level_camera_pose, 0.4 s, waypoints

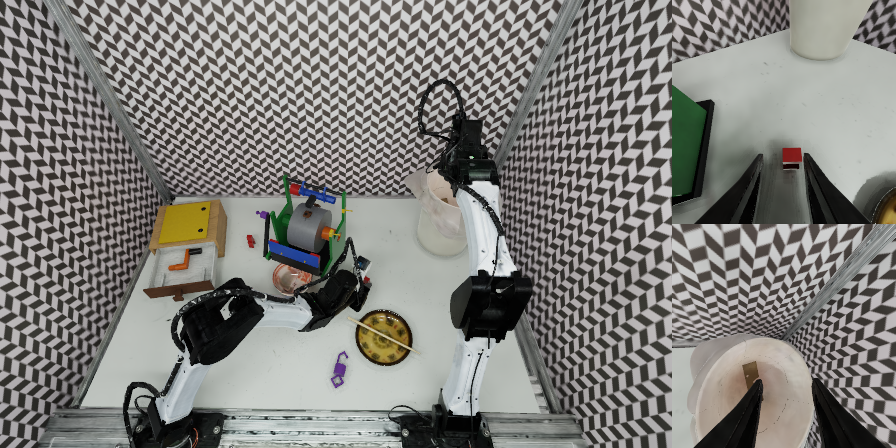R 332 550 655, 44 50 74, 87 -43 -23, 50. L 67 850 472, 53 52 67, 78 1 -62, 42. Camera 887, -1 78 63, 100 1 0
R583637414544550574587457477050 L517712368553552567578501438042

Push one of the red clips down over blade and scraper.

R583637414544550574587457477051 L519711369555550567577500436041
